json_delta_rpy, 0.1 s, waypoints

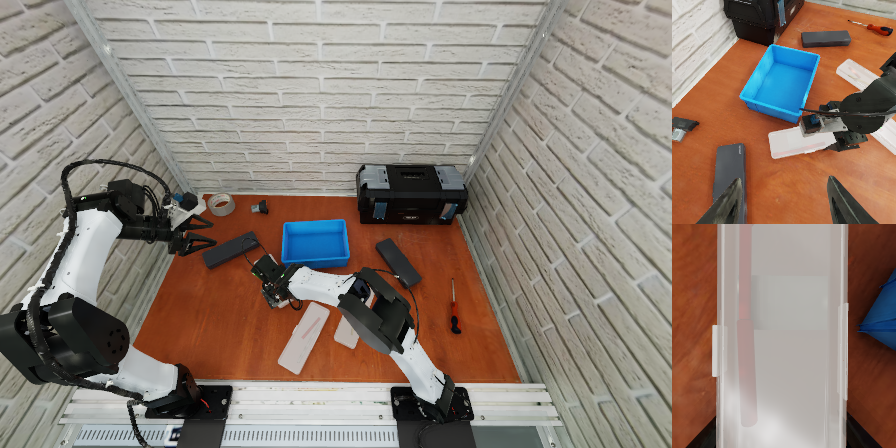R 301 118 17, 34 26 -90, 61 -79 0, 68. L 344 271 269, 34 -72 -60, -90 -43 0, 60. Camera -48 -57 800, 63 0 -78, 0 -100 1

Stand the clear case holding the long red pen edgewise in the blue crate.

{"right": {"position": {"x": -0.1, "y": -0.2, "z": -0.2}, "rotation": {"roll": -0.1, "pitch": -0.1, "yaw": 0.0}, "grip": 0.30}, "left": {"position": {"x": -0.4, "y": 0.0, "z": -0.1}, "rotation": {"roll": 0.0, "pitch": 0.0, "yaw": 0.2}}}
